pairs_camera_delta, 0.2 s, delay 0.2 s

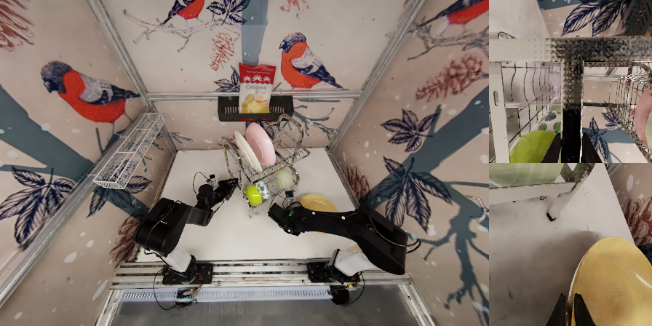R 273 231 762, 50 -13 86, 83 -22 -52, 7. L -45 96 769, 69 -49 53, 7 -68 -73, 19. Camera 797, -1 -64 -77

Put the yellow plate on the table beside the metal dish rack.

R: position x=-2 y=-2 z=+2 rotation rx=+1.1 ry=+0.5 rz=-1.0 grip=-7 | L: position x=-2 y=+0 z=+1 rotation rx=-0.3 ry=-0.3 rz=-0.1 grip=-13
